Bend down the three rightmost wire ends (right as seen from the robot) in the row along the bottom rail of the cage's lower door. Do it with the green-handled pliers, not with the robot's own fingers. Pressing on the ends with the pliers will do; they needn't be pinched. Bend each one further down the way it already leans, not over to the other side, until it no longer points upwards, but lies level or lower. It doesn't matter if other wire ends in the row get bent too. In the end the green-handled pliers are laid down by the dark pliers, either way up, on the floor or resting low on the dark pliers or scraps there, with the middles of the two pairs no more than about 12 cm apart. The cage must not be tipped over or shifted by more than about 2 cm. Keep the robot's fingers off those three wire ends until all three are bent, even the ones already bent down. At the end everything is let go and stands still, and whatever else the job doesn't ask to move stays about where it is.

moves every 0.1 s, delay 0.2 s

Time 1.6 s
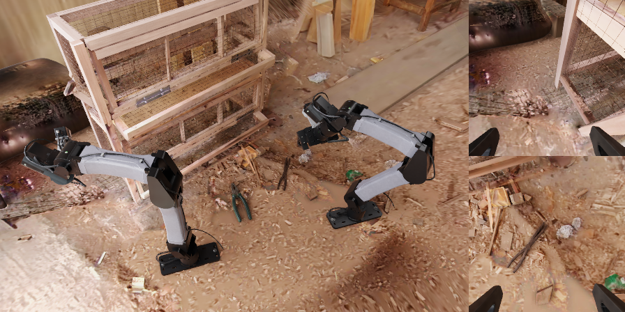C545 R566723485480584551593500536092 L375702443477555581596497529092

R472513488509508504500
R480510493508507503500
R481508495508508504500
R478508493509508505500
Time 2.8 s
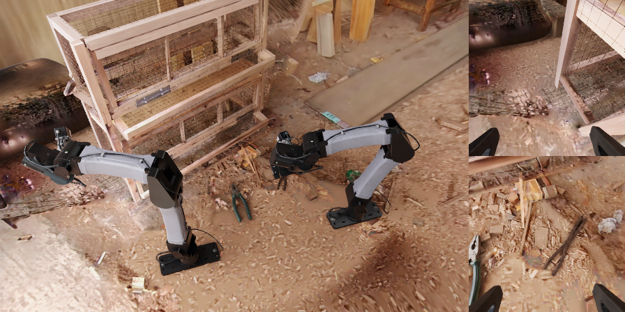C545 R542738468480576562594498533092 L375702443477555581596497529092

R468509485509504505500
R474502490508504506500
R473500491508504507500
R471500490509504507500
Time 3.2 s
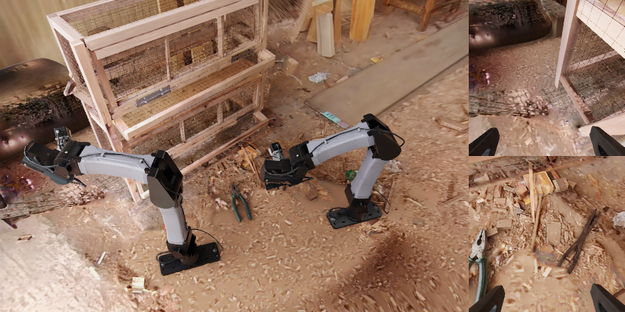C545 R536745464481574565595496532088 L375702443477555581596497529092

R465506484509503506500
R474503489508503505500
R475502489508503505500
R473502489509503506500
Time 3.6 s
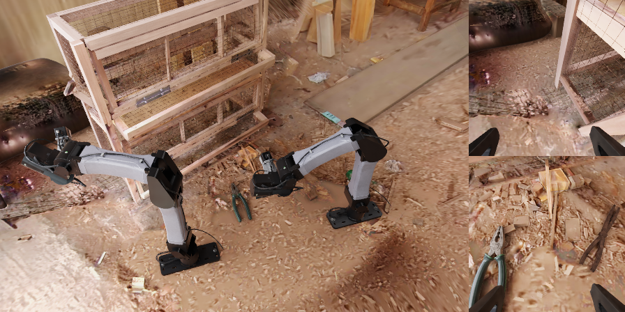C545 R526750458479570568595498531088 L375702443477555581596497529092

R468506485510503505500
R476506488509502503500
R480503491508502503500
R483499494508502503500
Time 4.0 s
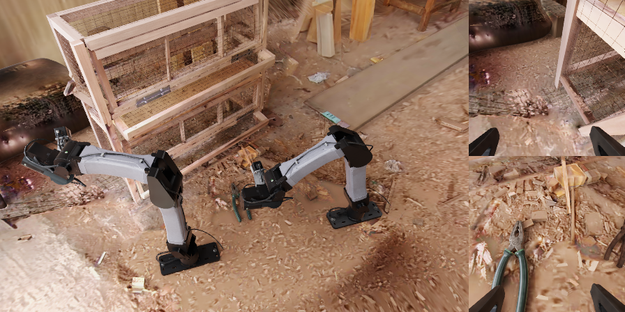C545 R517755452478567571595499530088 L375702443477555581596497529092

R483498494508502503500
R486500495508502502500
R491499497508501501500
R493498498508501500500
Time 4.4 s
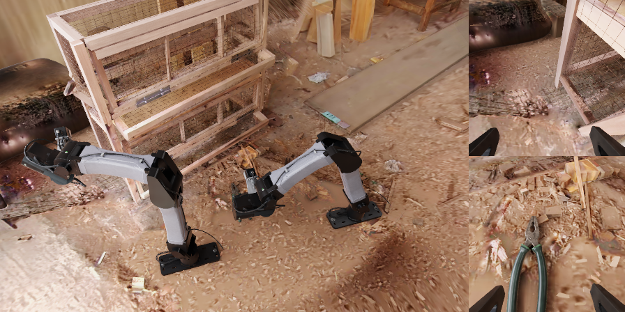C545 R511758449477565572596502529088 L375702443477555581596497529092

R494497499508501500500
R494497499508501499500
R496497499508501499500
R497497499508501498500
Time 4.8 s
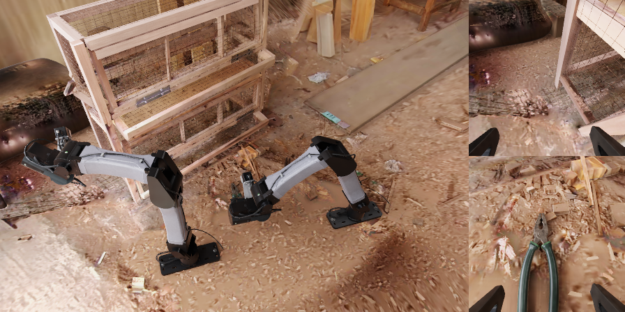C545 R508759447476564573596503529088 L375702443477555581596497529092

R500496500508500497500
R502495502507500497500
R504495504507500496500
R505494504507500496500
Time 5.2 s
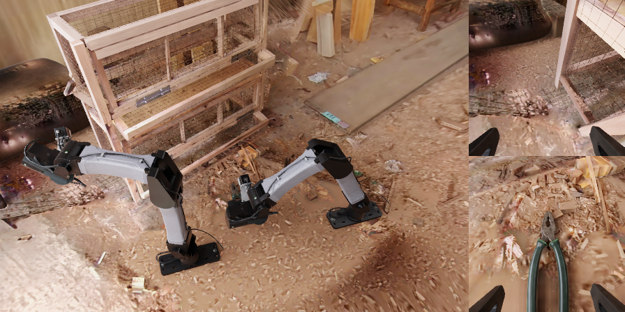C545 R505760445475563573596505528088 L375702443477555581596497529092

R505494504507500496500
R504494504507500497500
R504494505507500496500
R504494504507500496500
R505494504507500496500
R504494505507500497500
R505495504507500496500
R505495504507500496500
R505495504507500496500
R505495504507500496500
R505495504507500496500
R504495504506500497500
R504496503505500498500
R503498502503500498500
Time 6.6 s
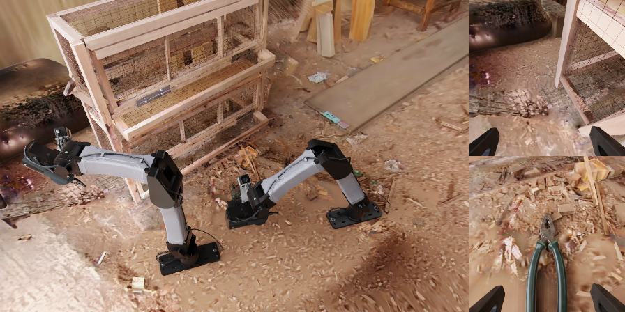C545 R506760446476561575596503529088 L375702443477555581596497529092

R502499501
hold
hold
hold
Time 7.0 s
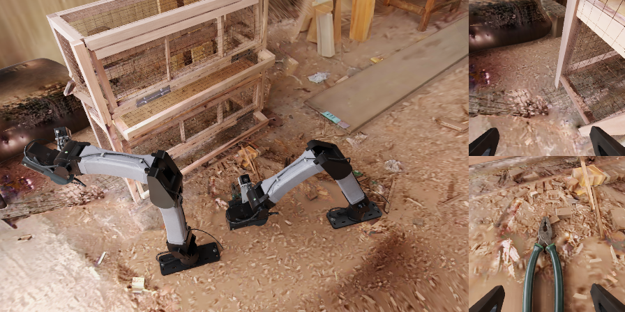C545 R506759446476560577596501529088 L375702443477555581596497529092

hold
R499511504501501499500
R497524508
R497532510501502498500
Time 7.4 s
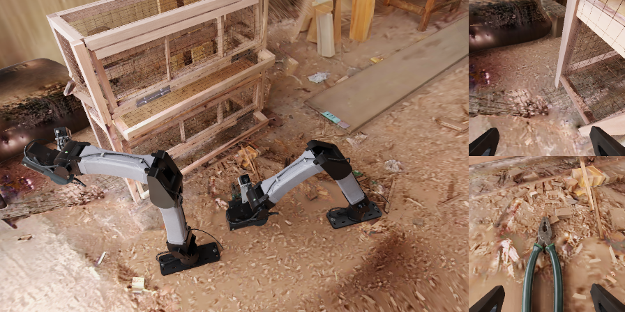C545 R506759446477559577596500529088 L375702443477555581596497529092

R496534511
R499533511500501499500
R501531512
R501529511500501500500
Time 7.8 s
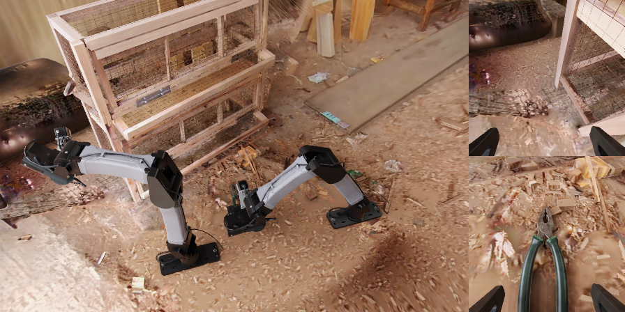C545 R506767446479559578596497529088 L375702443477555581596497529092

R502528510501501499500
R501521509
R499517505498501500500
R498515501496501501500
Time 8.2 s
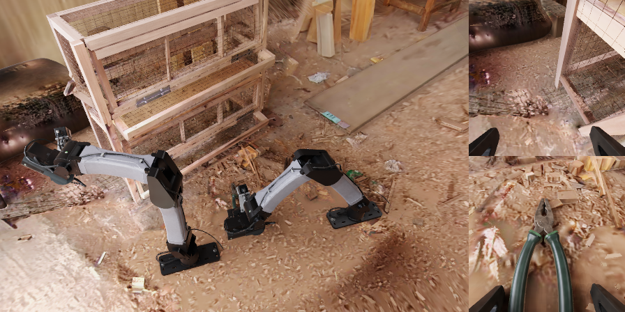C545 R505773448478557580596497528088 L375702443477555581596497529092

R497514499494500501500
R493508498494500503500
R489501497493500505500
R491501498493500504460
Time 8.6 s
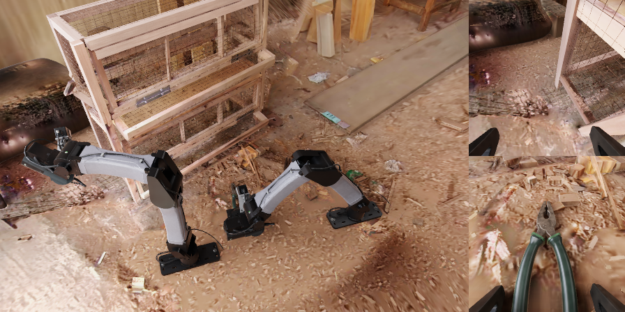C545 R504773448477555580596499528088 L375702443477555581596497529092

R491501498494500504460
R493502499494500503460
R493502499494500503460
R493502499494500504460
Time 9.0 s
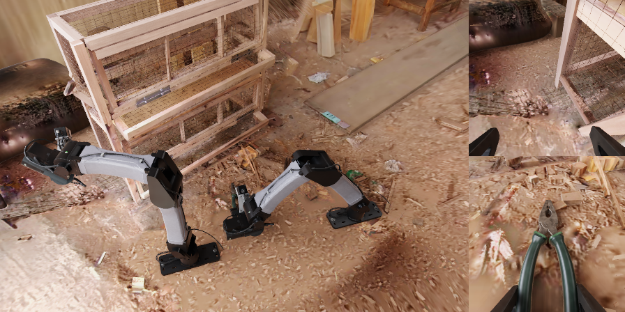C545 R504773448477556580596500528055 L375702443477555581596497529092

R493502499494500503460
R493502499494500503490
R493502499494500503490
R493502499494500504490
R493502499494500504490
R493501499495500503490
R494502499495500503490
R494502499495500503490
R493502499495500503490
R493502499495500503490
R493501499495500503490
R493501499495500503490
R493501499495500503490
R493501499495500503490
R490486501497500506490
R488471504500501508490
R487451505503501510490
R487432506505501512490
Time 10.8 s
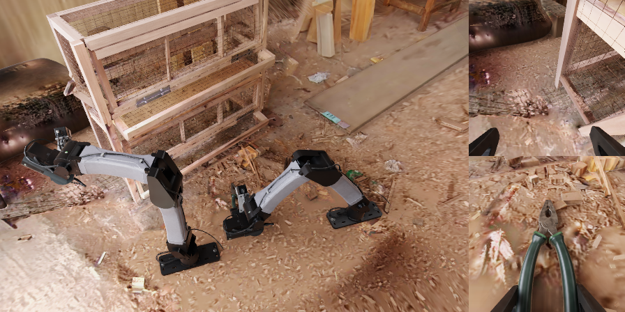C545 R503773448477556580596501528055 L375702443477555581596497529092

R491419507506501511490
R498428509507501508490
R502429510508501506490
R508441510507501502490
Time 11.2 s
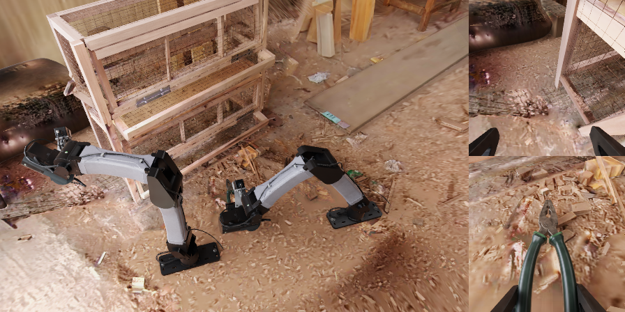C545 R498763447472557578596510527055 L375702443477555581596497529092

R509445509506501500490
R509453509505501500490
R509461508504501501490
R511474507503501499490
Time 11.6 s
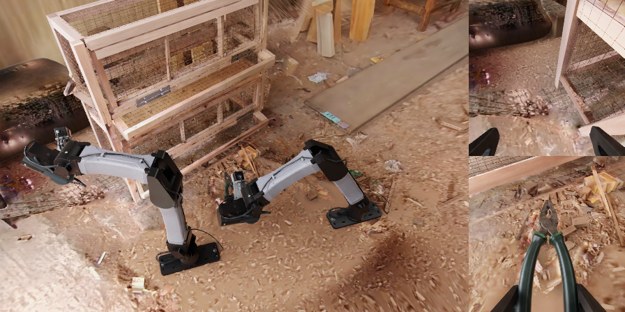C545 R497754447471556577596510528055 L375702443477555581596497529092

R511482506503501498490
R510485506502501499490
R509486506503501499490
R509488506503501499490
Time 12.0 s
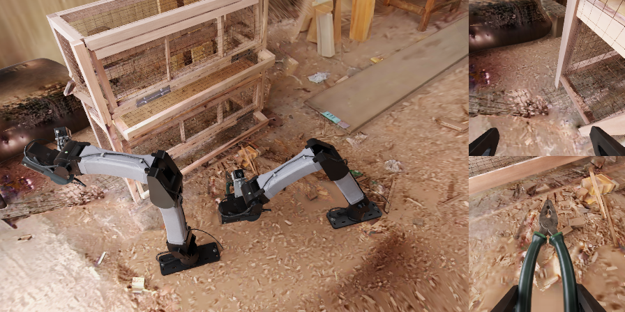C545 R499753446473558577596508528055 L375702443477555581596497529092

R509489506503501499490
R510491507503500498490
R510493507504500497490
R510492508504501498490
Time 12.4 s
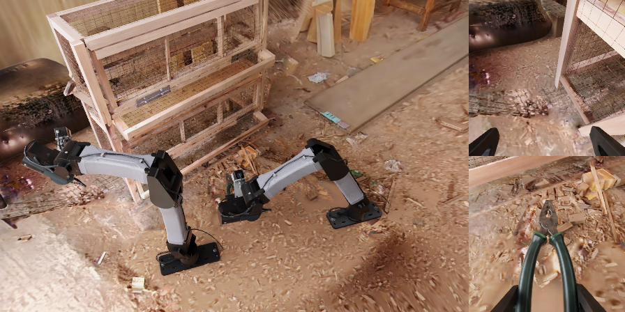C545 R499754446474561575596507528055 L375702443477555581596497529092

R509490508505501499490
R509489509505501499490
R509489509506501499490
R509489509506501499490
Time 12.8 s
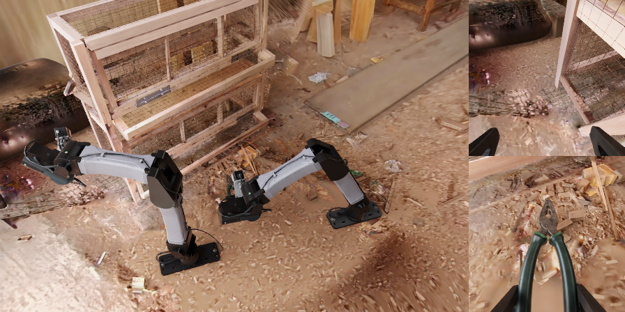C545 R499755445474562574596507528055 L375702443477555581596497529092

R509488509506501499490
R509488509506501499490
R509488509506501499490
R509488509506501499490
R509488509506501499490
R508488509506501499490
R506487508505501500490
R503486507504501502490
R502486506504501502490
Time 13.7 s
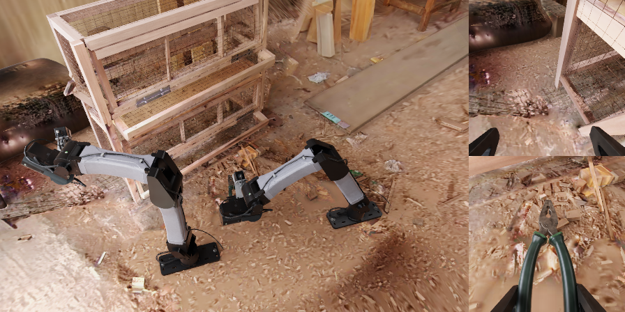C545 R501756446476562575596503528055 L375702443477555581596497529092

R501487505504501503490
R501487505504500503490
R501487505503500503490
R500487505503501503490
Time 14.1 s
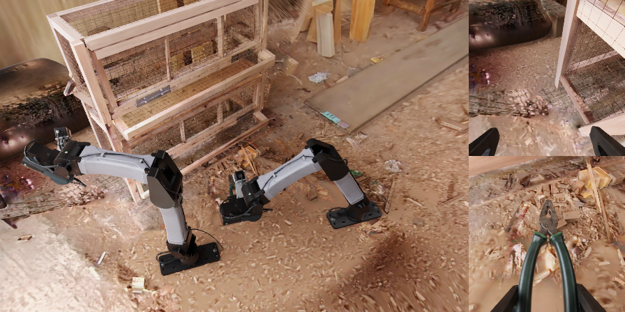C545 R501756446477562575596503528055 L375702443477555581596497529092

R498485504503501504490
R498484504503501504490
R498485504503500504490
R505481516505498505490
R513477528507495506490
R517473539508494508490
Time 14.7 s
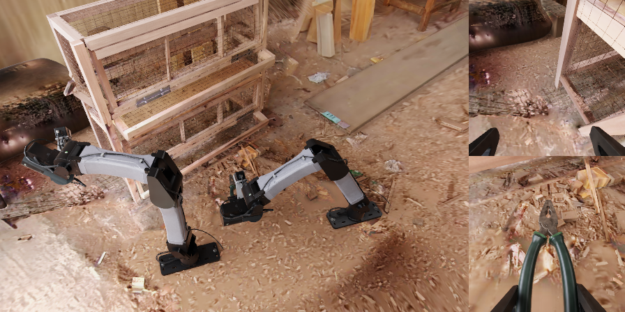C545 R503756447477562575596501528055 L375702443477555581596497529092

R504471530507495510490
R497470528508493512490
R497473527509491512490
R505475532509490511490
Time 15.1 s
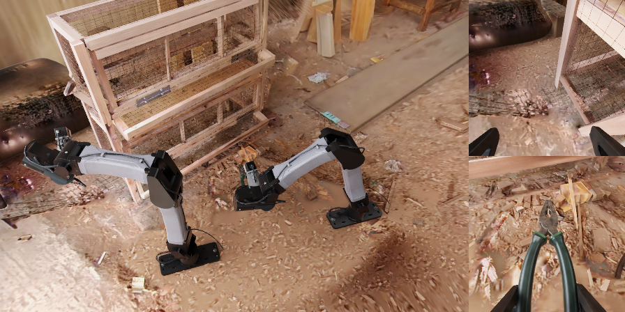C545 R512754457477559577595497531055 L375702443477555581596497529092

R499473527508494511490
R493469526508493514490
R493469526508491515490
R502470533508490514490
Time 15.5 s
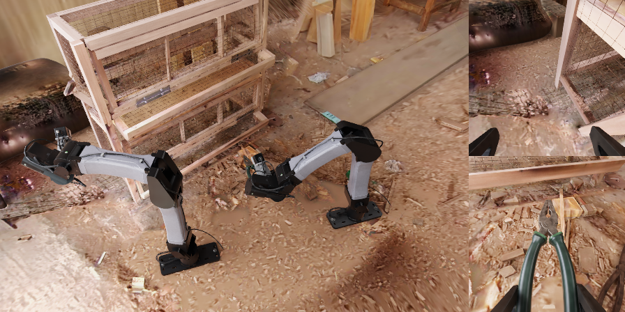C545 R519751467469554578592496539055 L375702443477555581596497529092

R496470526506492514490
R490467523506490515490
R489467523506488516490
R495468528506486516490
